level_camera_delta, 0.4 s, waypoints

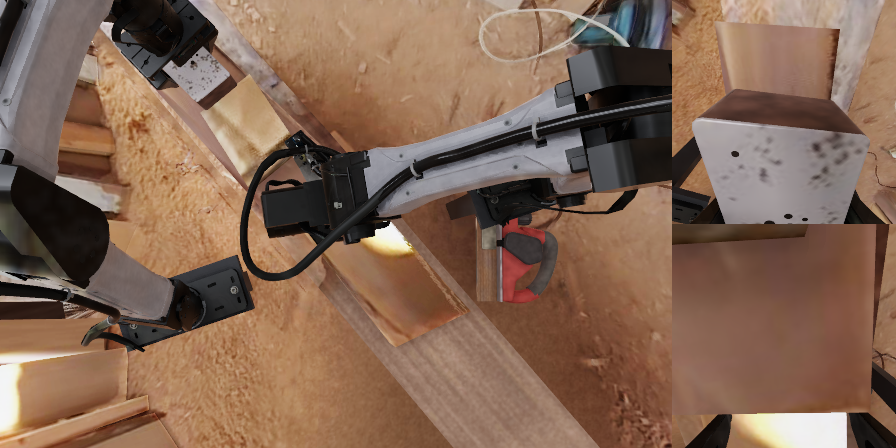R -27 678 69, -11 99 11, 79 2 61, 83. L -233 580 256, 0 100 0, 71 0 71, 62. Camera 717, -4 100 5, 100 4 0

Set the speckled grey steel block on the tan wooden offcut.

R498509517507504498496 L500501499500499500459
